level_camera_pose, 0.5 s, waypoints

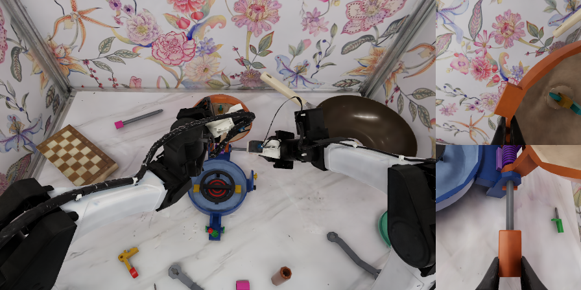R 145 637 434, -55 71 45, 6 -51 86, 24. L -20 451 448, 18 0 98, 40 91 -8, 5. Camera 696, 1 81 58, 100 -1 0
R536659358445571545506449586024 L495613362518500598540591492005

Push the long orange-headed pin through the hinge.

R531659359446570546505448585000 L495613362519501598539591491000
